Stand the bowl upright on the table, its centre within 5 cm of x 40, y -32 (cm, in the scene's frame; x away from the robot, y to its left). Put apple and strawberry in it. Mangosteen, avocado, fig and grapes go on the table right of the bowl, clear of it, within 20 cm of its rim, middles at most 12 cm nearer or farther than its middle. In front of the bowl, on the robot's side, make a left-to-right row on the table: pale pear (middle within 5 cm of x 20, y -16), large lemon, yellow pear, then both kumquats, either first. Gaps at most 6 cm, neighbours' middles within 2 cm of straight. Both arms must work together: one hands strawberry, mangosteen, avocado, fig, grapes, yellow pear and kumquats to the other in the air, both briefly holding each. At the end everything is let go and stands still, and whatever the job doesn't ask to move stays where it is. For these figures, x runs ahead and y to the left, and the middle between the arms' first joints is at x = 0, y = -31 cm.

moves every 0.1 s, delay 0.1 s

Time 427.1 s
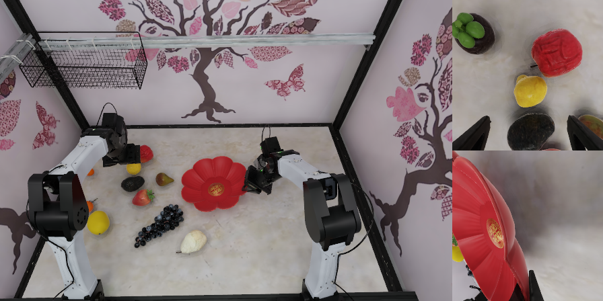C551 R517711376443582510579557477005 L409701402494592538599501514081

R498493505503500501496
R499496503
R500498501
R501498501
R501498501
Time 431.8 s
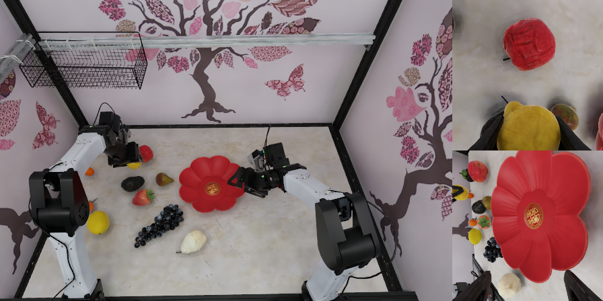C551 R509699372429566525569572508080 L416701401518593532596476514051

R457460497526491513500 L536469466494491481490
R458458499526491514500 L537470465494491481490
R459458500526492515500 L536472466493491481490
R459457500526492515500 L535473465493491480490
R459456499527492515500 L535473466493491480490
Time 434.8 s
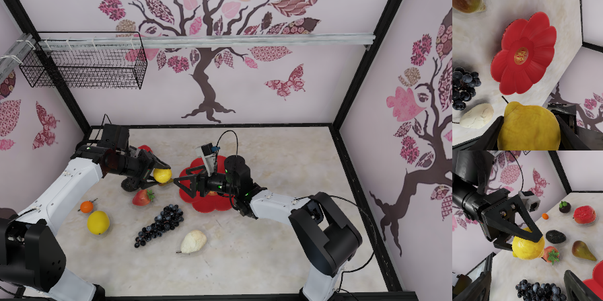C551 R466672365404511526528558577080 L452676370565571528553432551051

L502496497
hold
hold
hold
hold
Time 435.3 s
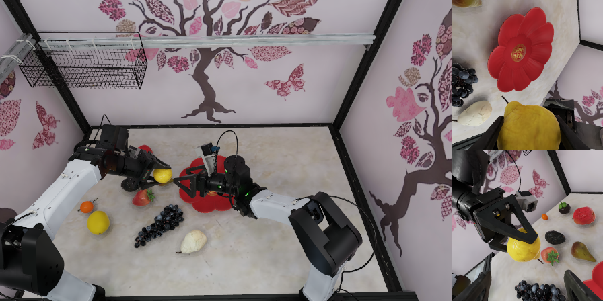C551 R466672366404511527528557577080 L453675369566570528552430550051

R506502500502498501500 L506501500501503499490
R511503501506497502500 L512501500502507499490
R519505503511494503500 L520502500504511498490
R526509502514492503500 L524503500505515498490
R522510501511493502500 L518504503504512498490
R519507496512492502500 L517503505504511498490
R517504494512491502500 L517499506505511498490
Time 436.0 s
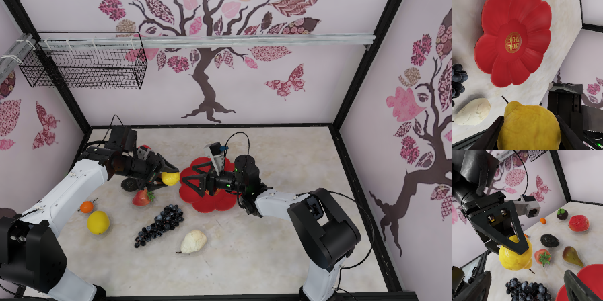C551 R472672368403505524523548585080 L460676367571567521556428541051

R515505493510492501500 L514498507505509499490
R516508496508494501500 L514498507505509499490
R514508495507494501500 L512499506505508499490
R513509495505494501500 L511499506504507499490
R514509496505495500500 L511500506504507499490
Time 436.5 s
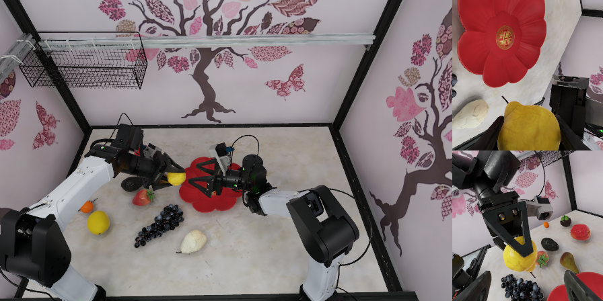C551 R476672368401500517516537592080 L464676367574565517558426533051

R514509496505495500500 L511500506504507499490
R512509495504496500500 L509500506504506499490
R511510496503496500500 L509500506503506499490
R511511495502496500500 L509499506503506499490
R510510496501497500500 L507499507503504499490
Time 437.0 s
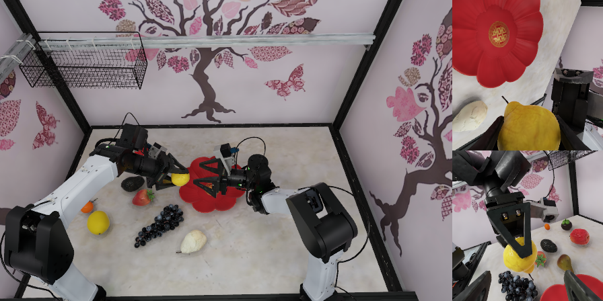C551 R479672368401497513511530595080 L467676367576564514559424528051

R508510496 L505500505502503500490
R506509496 L503500505
R506509496 L503500505
R506510497497499498500 L502500505
R506511497497500498500 L502500506
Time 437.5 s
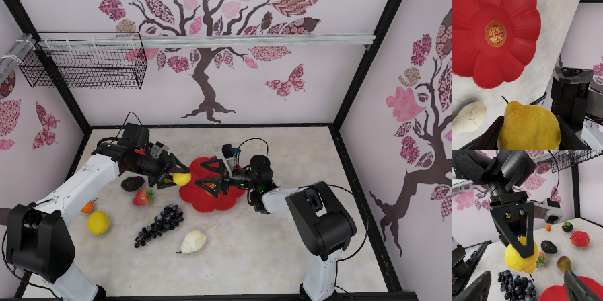C551 R479672368401495511509527596080 L468675367576563513559423526051

R505509498497500498500 L502501505
R503506499 L501502502
R501502500
hold
hold
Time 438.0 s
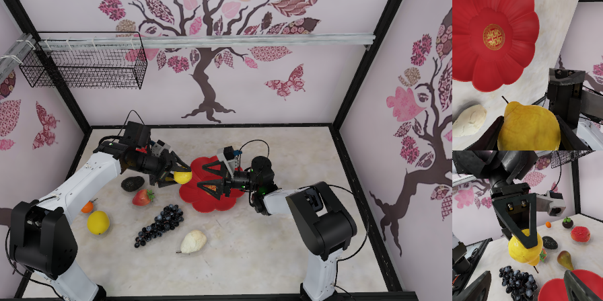C551 R481674367401497511510529595080 L469676369576563513559423524051

hold
hold
hold
hold
hold
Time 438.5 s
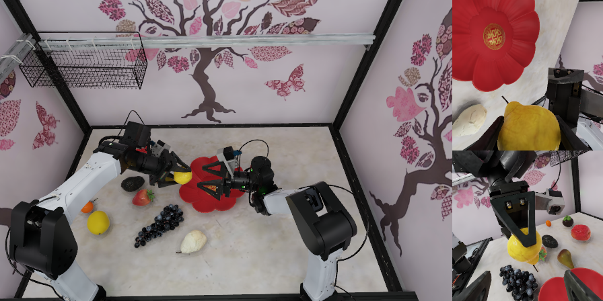C551 R481675367401498511510530595080 L469676368576563513560423524051

R493497500
R486497501
R475496502
R466494504
R461495505501500501500
R462498507
R468500508
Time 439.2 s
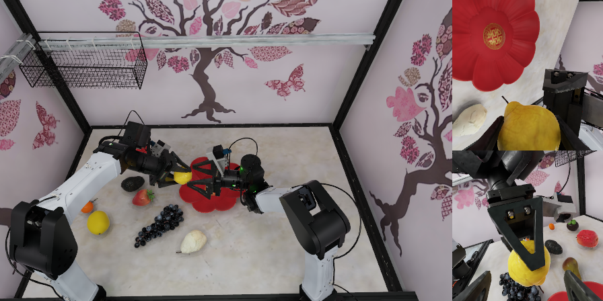C551 R471673367400497509507529595080 L469676368576563513560423524051

R472500508
R482499506
R488499505
R493500504
R493500503
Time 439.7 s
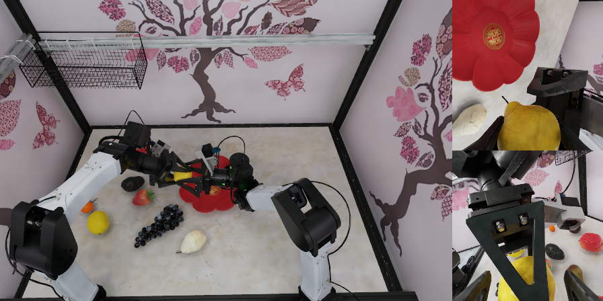C551 R465673368401498510509530595080 L469676368576563513560423524051

R495499503501501501460
R496499502501501501460
R497499501501500501465
R497499503501501501475
R497499503501501501476
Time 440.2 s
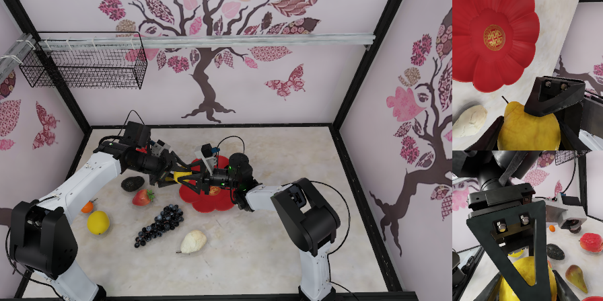C551 R465673368400498510509530595051 L469676369576563513560423524051

R497499503501501501476
R497499503
R497499503
R498499503 L500499499499500499523
R498499502 L501499498499500499523
R499498502 L501499498499501499519
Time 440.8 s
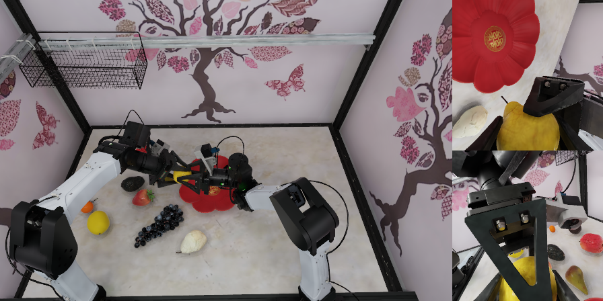C551 R465674369401497510509530595051 L469676369576563513560423524063

R500496499
R508502498502497498490 L489493501504500503500
R515509498502495495490 L481487500506500506500
R523518490502492490490 L468485501510500510500
R528525482501489486490 L456485503513499512500
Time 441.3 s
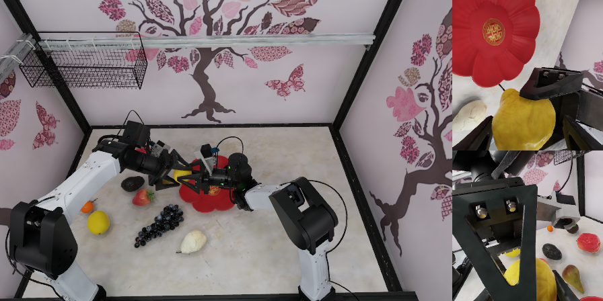C551 R465675370401499510510527596051 L468674367576564511560424524073

R530527471501486483490 L450492505515499514500
R529525462502484482490 L449498506515500515500
R528526456502483482490 L450504508515501516500
R529529454500483481490 L450508510515502516500
R530533452499483480490 L450509510515502516500
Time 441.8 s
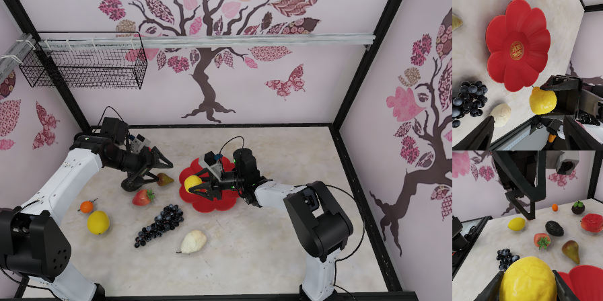C551 R473683363402519499503520598051 L451673370567571521569430516073

R531533452498483480490 L450511510515502516500
R530527452498483482490 L451514509514502516500
R530522454499484483490 L451516508513502516500
R530518456500485484490 L451515509514503516500
R529516458500486484490 L451514511514503516500
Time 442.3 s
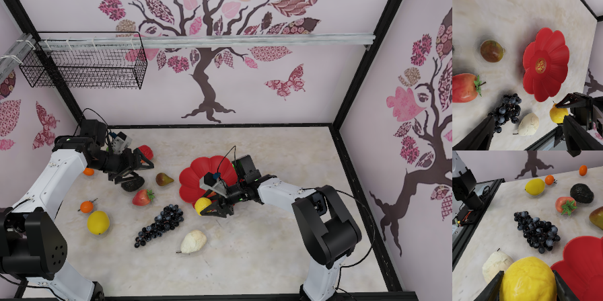C551 R481696350411543483490519598051 L434678374557576530578438508073

R526513461499488486490 L451514512514502516500
R524510464499489487490 L451516513514502516500
R521507467499491489490 L451518513513502516500
R518505469498491491490 L450518513513502517500
R515503472498492492490 L450518514513502517500
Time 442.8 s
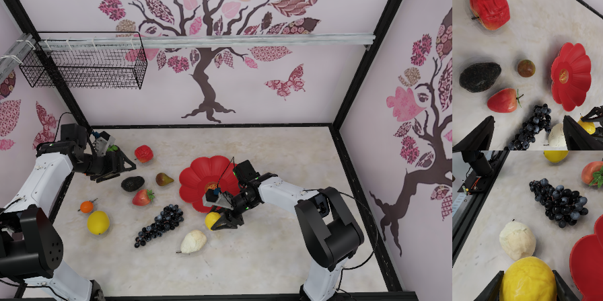C551 R488703341423559474482518597051 L417682378547578541586449499073

R514503473497493493490 L450521514512502516500
R513501475496495494490 L450522515511502516500
R512500476496495495490 L450522515511502516500
R511498478496496496490 L450521514512502517500
R511499478495497497490 L450520514512501517500
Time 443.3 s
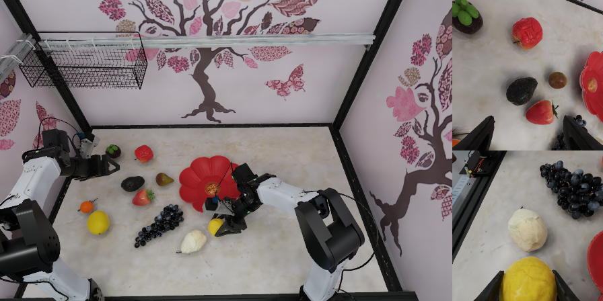C551 R491706337430566471477517596051 L400688383536578551592462493073

R509497480495498498490 L449520514512501517500
R508496481494498499490 L449520515511501516500
R507496481494499499490 L450519515511501516500
R507496481493499499490 L451518514511501516500
R507495482493499500490 L456517512510501515500
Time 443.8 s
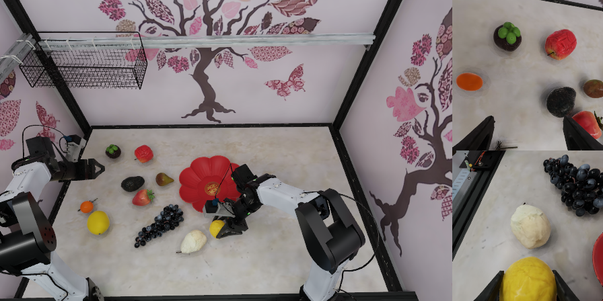C551 R492707336432568471475516596051 L383694387525575561597477488073

R507495482493499500490 L460515511509501514500
R505495485494499500490 L471511507507501511500
R503496489495500501490 L475510506506501510500
R500497493496500501490 L477509505505500509500
R499498496 L480510504504500508500
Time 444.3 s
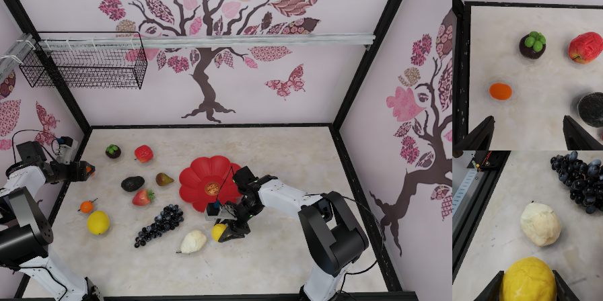C551 R494706332433567468475520595051 L373697391518572567598488486073

R499498499 L480510502503499507500
R499499500 L481510502503499506500
R499499501 L483509501503499506500
L483510501502499505500
L485510501502499505500
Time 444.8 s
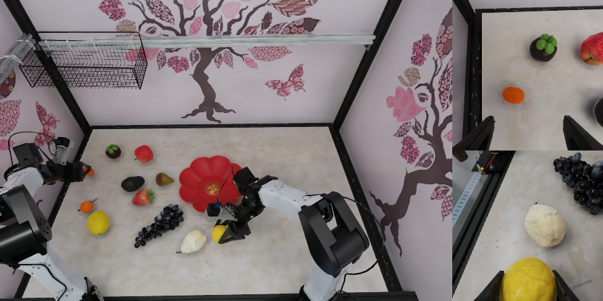C551 R494706331433566466475522594051 L368698392515570570599493485073

L486509500502499505500
L485508501502499505500
L485508500502499505500
L487509500502499504500
L489507499501499504500
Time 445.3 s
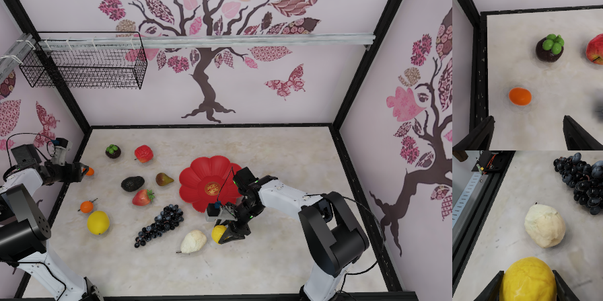C551 R494706331433566466475522594051 L365700393513569571599496485073

L492506499501500503500
L493506498501500503500
L493506498
L493506498
L494506498
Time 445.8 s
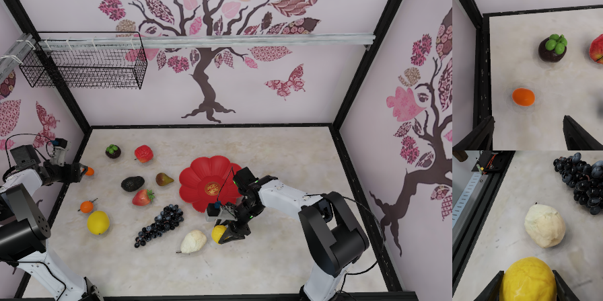C551 R494706331433566466475522594051 L364700393512568572599498485073

L496505499
L498503500
hold
hold
hold
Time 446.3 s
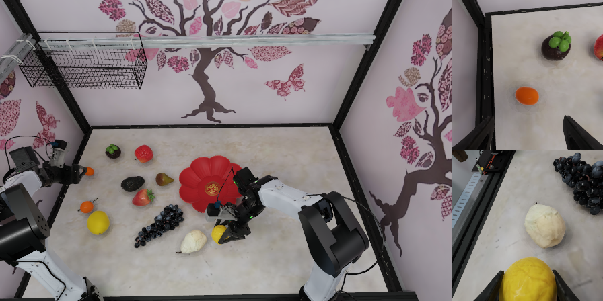C551 R494706331433566466475522594051 L363701393512568573599499485073

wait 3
R496509499 L500510503
R493517497501499501490 L500520506
R493530495 L501532511
R496542493 L502537515
R499543494 L502534521
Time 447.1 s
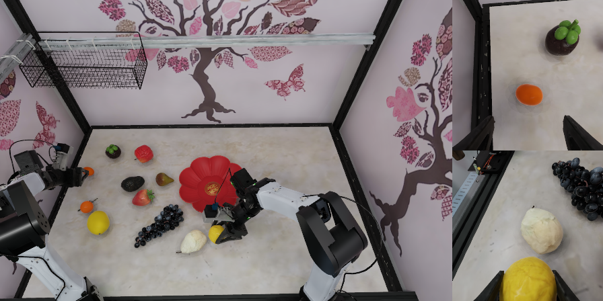C551 R491708331432566468473519595051 L362709394512569571599499485073

R500536496 L504529527
R500523498 L503520529502499502500
R501515498 L501512530503499502500
R502512496 L498497525505499503500
R503511494498500498490 L498495516503498501500
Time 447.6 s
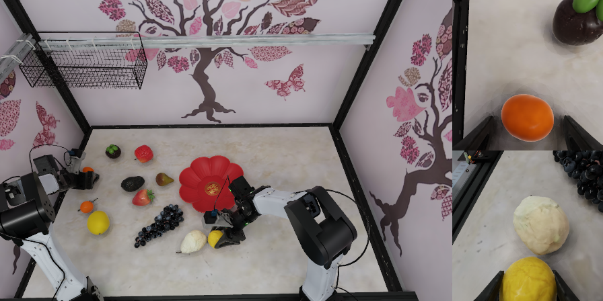C551 R490716331431565468474518595051 L364723401512570570599499484073

R504512493497500497515 L499494509
R505512493497500497515 L499494508
R505510494497500497513 L499493507502499500460
R504507496 L499492506502499500460
R504500500499501499500 L499493505502500501463
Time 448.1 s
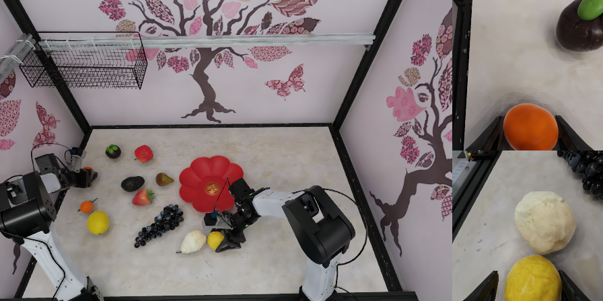C551 R491719330432566467474520594065 L364723402511570571599499485046

R506495502498502499500 L499494504501500501480
R510489504497503500500 L499482502503503501481
R514483505496504500500 L500471500505506500481
R514478508496504501500 L506459495507510500490
R511473510497504503500 L512447491509514500490
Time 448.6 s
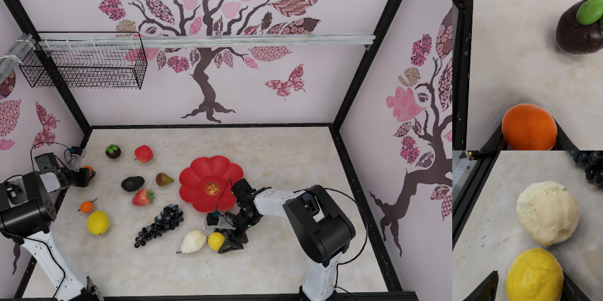C551 R494719330433566466477526594065 L364722402512569571599499484037

R506470510498503505500 L514440489510514501490
R502468510496504505505 L524444486511516501490
R499466510494506505505 L534455481510516500490
R497470509496505505500 L531472482506513499490
R494469509494506505500 L534478480505513498490
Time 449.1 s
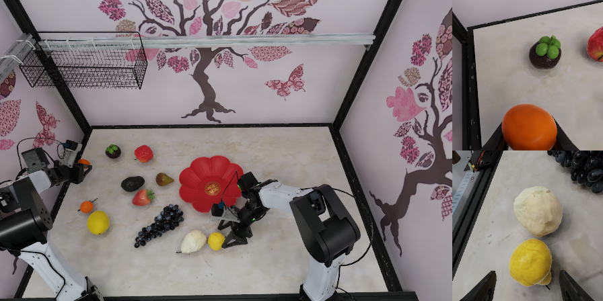C551 R496713333431564466482531593069 L369706399521562576596503471037

R492468510492508505500 L537477480506513499490
R488465514491510506500 L545475476507514499490
R487464514490511506500 L549471477509515499490
R486464514489511506500 L548470478510515499490
R485464514489511505500 L546472478510514499490
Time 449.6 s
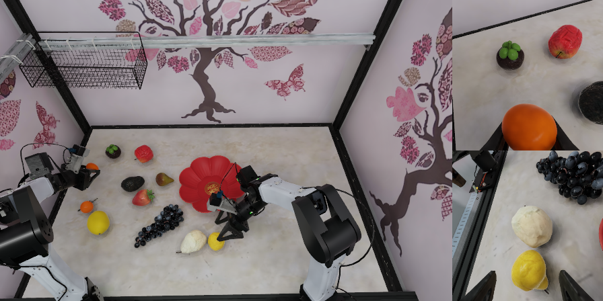C551 R493707336427559466490540591069 L382701391532559575591503459037

R483464514489511505500 L545474478510514500490
R483465513488511505500 L546474478510514500490
R482466514489511506500 L545474478511514500490
R481465514490510506500 L545474478511514500490
R480465514490510507500 L544475478510514500490
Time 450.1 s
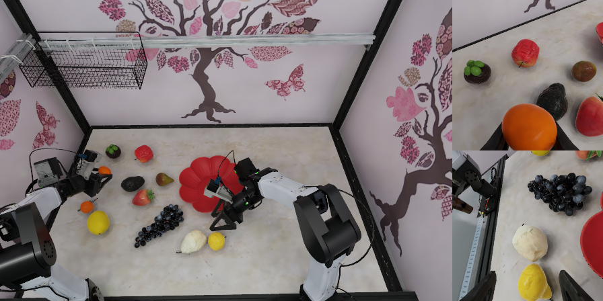C551 R489700340421553468503554584069 L397695383543553574585506447037

R479463514491510507500 L545476478510514499490
R480464514491510507500 L544477476510514499490
R479462515491510507500 L544478475509513499490
R479460516492510507500 L544478475509513499490
R479459516493509507500 L544478476509513499490
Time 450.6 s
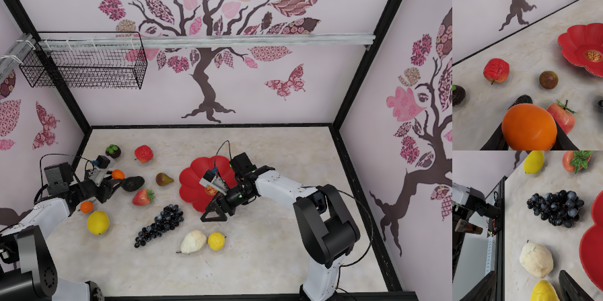C551 R483694344417547471513567573069 L413689375553546571576511436037

R480459515493509507500 L543479475509513499490
R480458515493509507500 L542480475508512498490
R480458515493510508500 L541481475507512498490
R480457515494510508500 L541481475507512498490
R480456516494510508500 L540482475507511498490
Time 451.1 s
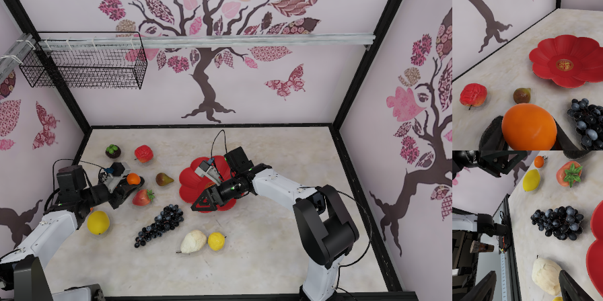C551 R477688348413542476521578559069 L430683367564540566565518426037

R480454516495510508500 L538483475507511498490
R481453517496509508500 L533485478506509498490
R482455516497509507500 L527487482505507499490
R487461514501507506500 L517492487503504499490
R488465513501507506500 L514493489503503499490
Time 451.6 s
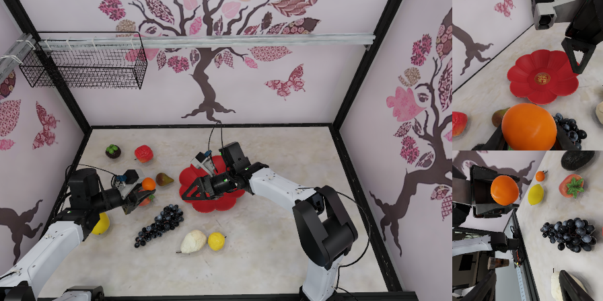C551 R471681352409536480525586545069 L444678359573535558554523419037

R489467513502507505500 L512494489503502499490
R491468512504506505500 L510494490503502499490
R491467512505505506500 L510493490504502499490
R492468512505505506500 L509493492503502500490
R492469511506504506500 L508494492503502500490
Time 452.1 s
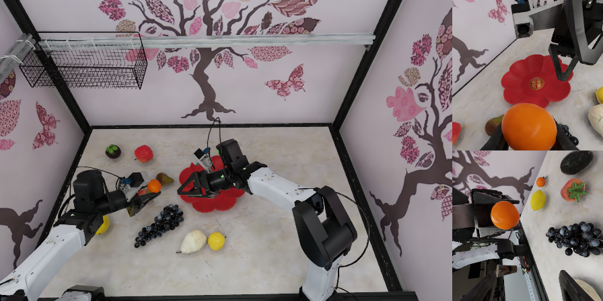C551 R468678353408535483527589537069 L448676357576534556551524417037

R492469511507504505500 L508494492503502500490
R493470510507504505500 L507493493503501499490
R494472510507503505500 L506493493503501499490
R495474509508503505500 L506494493503501499490
R496474508509502505500 L506495493503501500490
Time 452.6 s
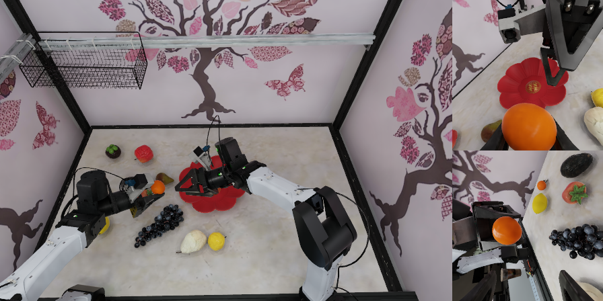C551 R467677354407534485528590533069 L452675355577533555549525416037

R496475508509502505500 L505496493
R497475507509501505500 L502496494
R497475507509501505500 L500496496
R497477506508501505500 L500497496
R499483504507501504500 L500497496
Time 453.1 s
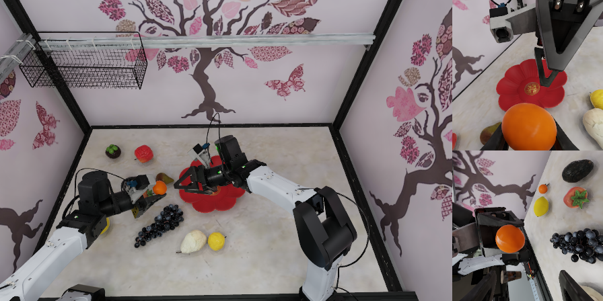C551 R466674356406533487526590535069 L453675355577533554548527416037

R500489502504500502500 L500497495
R500496501 L500497496
L500499497
R501504499
R501505499
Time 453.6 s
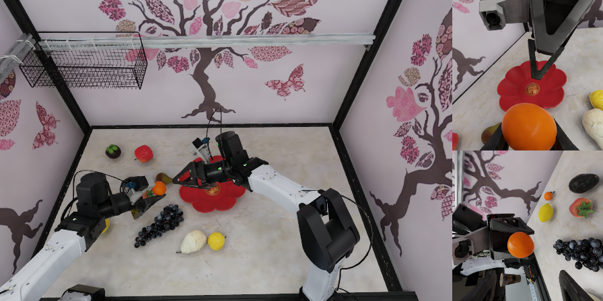C551 R466669357405530489523589540069 L453674353577532555548528417037

R501505499
R501504499
R501504499
R500503499
R500503500
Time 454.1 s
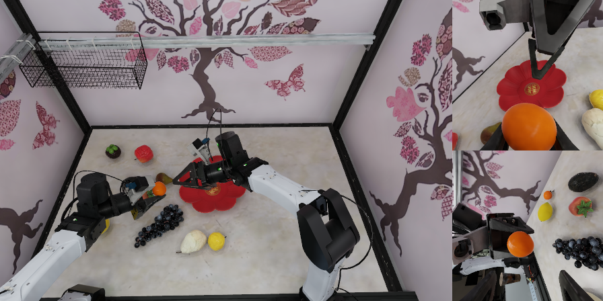C551 R466670357406531489524589540069 L453674353577532555548528417037

R500502500
R500502500
R490505499
R480507497
R467510496
R459513497498500501500
R461512501
R466509504499502502500
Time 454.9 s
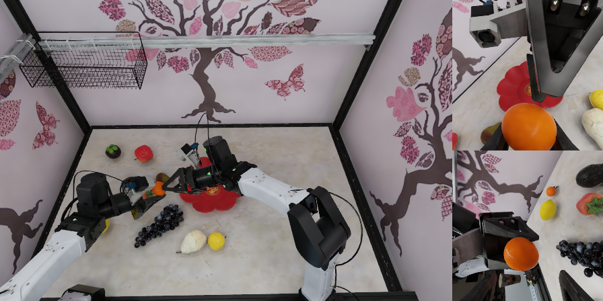C551 R457673353406531485524589540069 L453674353577532555548528417037

R479503507500503502500
R488499508500503502500
R494498508500503502500
R495499507
R497499506500502501460
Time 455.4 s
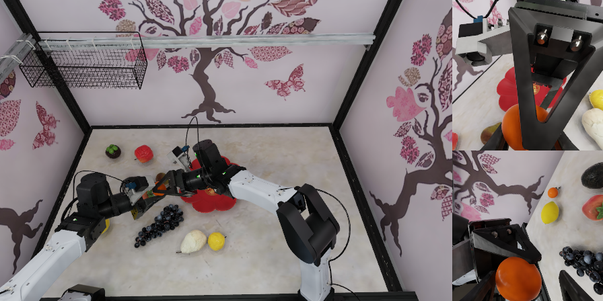C551 R451674353406531486523589539069 L453674353577532555548528417037

R499499506500502501460
R499501505500502500467
R500505506499502499481 L501497500
R500505506499502499481 L501497500
R501505506499502499481 L501498500
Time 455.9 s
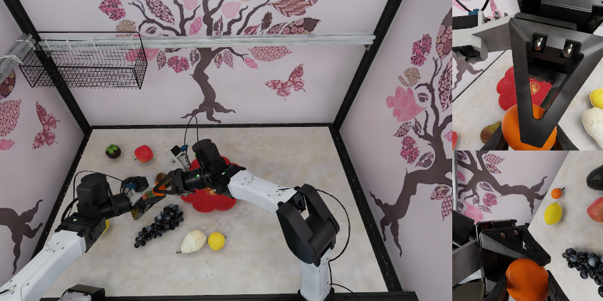C551 R450673352405529485521589540038 L453675353577532555548527417037

R500505506 L501497500
R500504505 L501498500
R500504504 L501497500500501499529
R500504504 L501497500500501499529
R500504503 L501497500500501499521
L500498502
R509499504502498498490 L491495496498499502500
